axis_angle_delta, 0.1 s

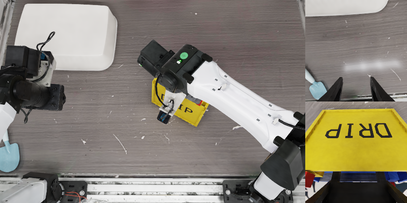R 287 -88 169, 36 -22 -91, 51 86 0, 80. L 246 279 156, 26 -3 -97, -8 -100 1, 48. Camera -8 -7 851, 33 1 -94, 0 -100 -2

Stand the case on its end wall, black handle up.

right position: 1.1 -0.1 -0.2; rotation: -0.34 -0.94 -0.01 4.7; gripper: 3.9
left position: 0.0 0.0 0.0; rotation: 0.34 0.38 0.86 0.1; gripper: 4.8
